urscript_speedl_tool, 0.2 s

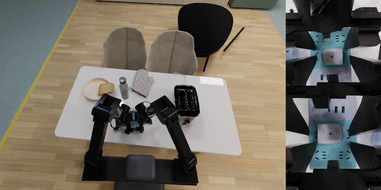R -30 1088 388, -38 92 -4, -9 0 100, 67. L -54 1074 378, 40 92 3, 8 -1 -100, 71. Camera 1131, 2 86 51, 100 -2 0

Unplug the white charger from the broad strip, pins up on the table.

speedl(in_tool([-0.006, 0.001, 0.011, 0.01, -0.02, 0.01]), a=5) # right
rq_move(55) # right
speedl(in_tool([-0.014, 0.001, 0.037, 0.00, 0.00, 0.00]), a=5) # left
rq_move(41) # left
